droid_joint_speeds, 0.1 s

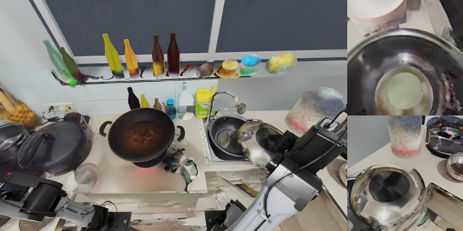R joints -50 48 84 -61 1 0, 144 -453 399, 57 -70 -43, -77 -64 0, 69. L joints 84 96 62 -9 3 5, 55 736 123, 13 72 -68, 98 -19 -2, 71. Camera -104 -49 812, 69 1 -72, -1 -100 -3

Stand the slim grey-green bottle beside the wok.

[0.00, 0.00, 0.00, 0.00, 0.00, 0.00, 0.25, -0.01, 0.13, 0.06, 0.09, 0.00, 0.02, 0.24]
